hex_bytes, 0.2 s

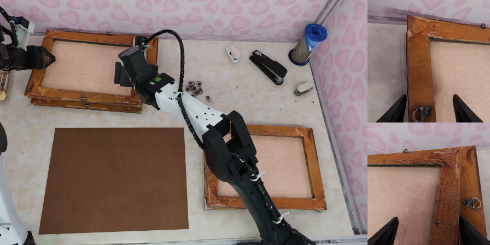R -92 789 561, -27 64 73, 96 24 14, 84. L -375 790 584, 35 76 55, 93 -33 -13, 65. Camera 863, 8 90 43, 100 -9 0

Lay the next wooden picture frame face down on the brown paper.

8587DF7DF82C84888619F8368257D979982C7AC4FC
